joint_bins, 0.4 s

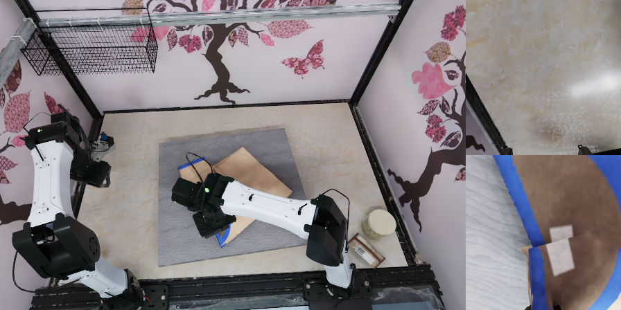R joints 66 114 103 -78 -3 41, 157 50 141, -2 5 -100, 40 -91 -5, 12. L joints 16 97 98 -87 0 36, 302 385 206, 8 2 -100, -35 -94 -4, 44. Camera -97 3 922, 54 -2 -84, -6 -100 -1

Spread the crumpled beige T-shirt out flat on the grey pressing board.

125 94 84 136 127 87 0 128 128 128 128 128 128 123
